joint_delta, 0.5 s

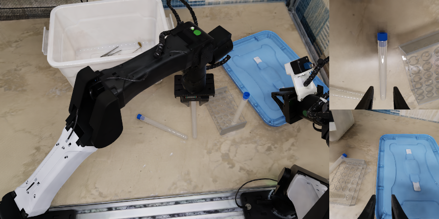R joints -34 49 24 -23 -43 -37, 252 -338 118, 78 28 -56, 34 -94 0, 24. L joints -55 147 144 -81 2 -49, 283 -123 61, 0 -10 -99, -12 -99 10, 29. Camera -119 -1 714, 51 -5 -86, -9 -100 0

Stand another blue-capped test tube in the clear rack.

R500500500500500500501 L498492488505495500501
